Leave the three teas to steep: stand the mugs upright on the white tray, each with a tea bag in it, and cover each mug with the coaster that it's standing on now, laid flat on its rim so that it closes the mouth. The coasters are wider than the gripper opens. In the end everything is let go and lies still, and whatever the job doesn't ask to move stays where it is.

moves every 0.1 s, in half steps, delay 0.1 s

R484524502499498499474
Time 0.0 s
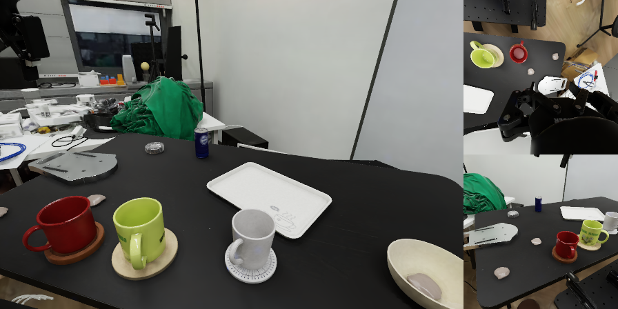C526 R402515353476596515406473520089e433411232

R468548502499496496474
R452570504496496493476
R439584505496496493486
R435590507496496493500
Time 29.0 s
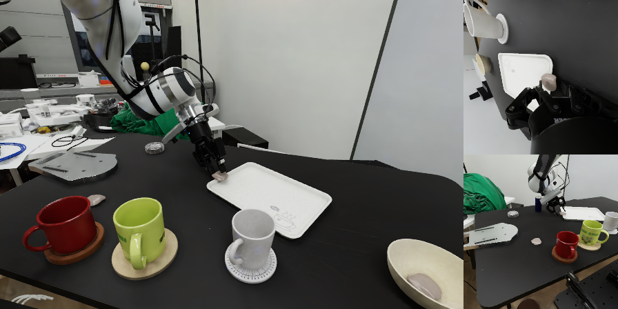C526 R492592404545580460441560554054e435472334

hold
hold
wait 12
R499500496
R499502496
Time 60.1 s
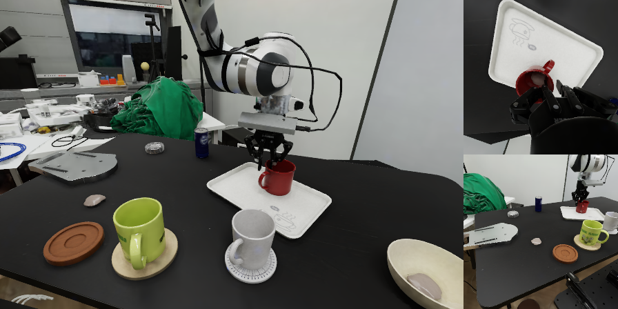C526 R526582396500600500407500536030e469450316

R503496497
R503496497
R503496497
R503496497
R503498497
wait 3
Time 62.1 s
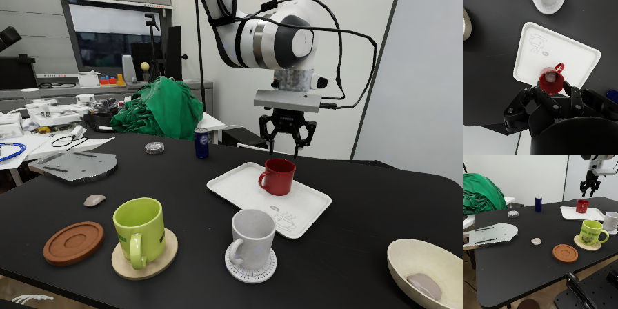C526 R537567386502600501409501542063e469439308

R536500440
R545498433499504501500
R536496448
R540496447500504500500
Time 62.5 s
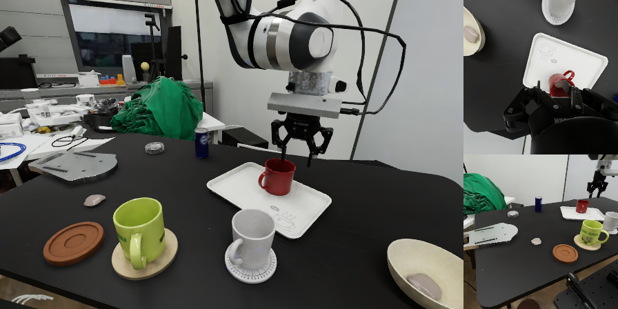C526 R544567375500600500410501544062e472438305

R543496444500506500500
R550498437500506500500
R540498453
R543498450501504501500
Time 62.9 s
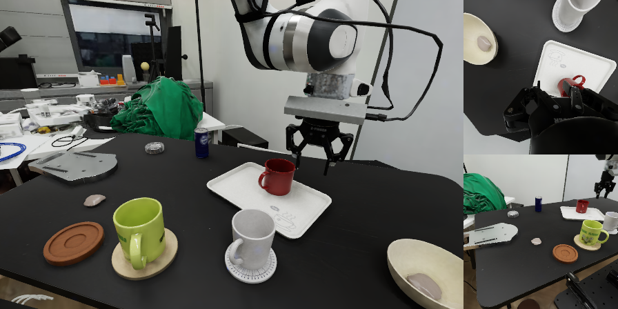C526 R550567367500600499412501547062e474437302

R544498448501506501500
R553498440500506500500
R540498453
R543498450501504499500
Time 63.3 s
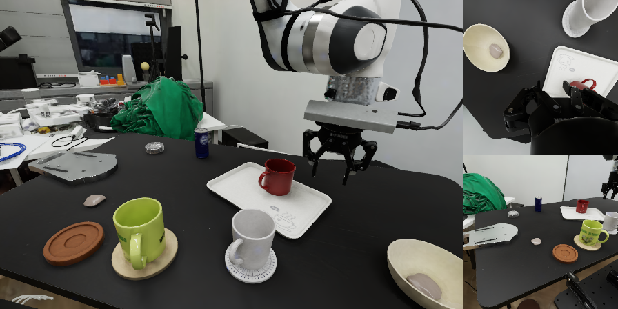C526 R557567358500600499413500549062e477436299

R544498448501506499500
R553498440501506499500
R542498454
R544498451501504501500
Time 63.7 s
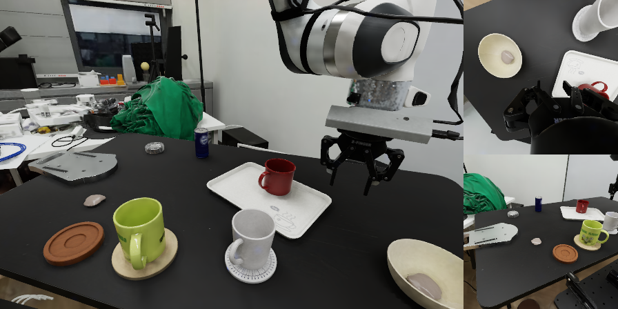C526 R564567349500600499415501552062e479436297

R547498451501504501500
R555498442500506500500
R544498457
R549502455
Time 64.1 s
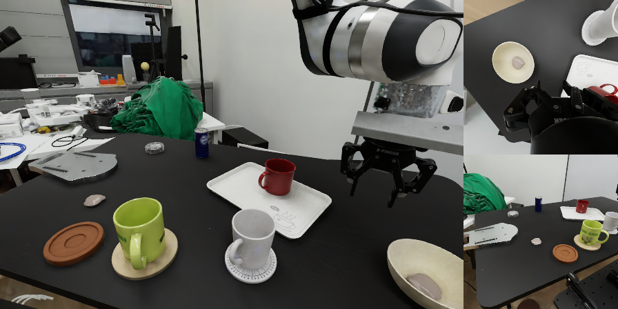C526 R570567339500600500416500554062e482436294

R553504454500504500500
R563506446
R554506461
R560516458499504501500
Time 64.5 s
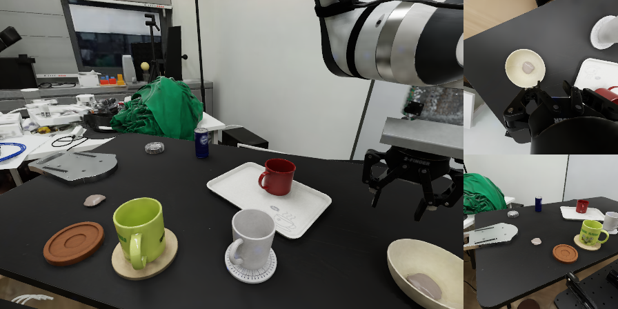C526 R577566329501600500417501557062e485436290

R561524456499506501500
R563530455499506501500
R556530462500506503500
R546538475
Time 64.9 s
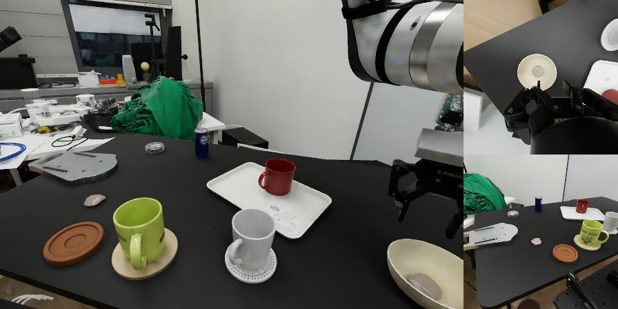C526 R583567322501600500419501559062e488438288

R538544489497504503500
R531548499497504503500
R528546505
R528542505
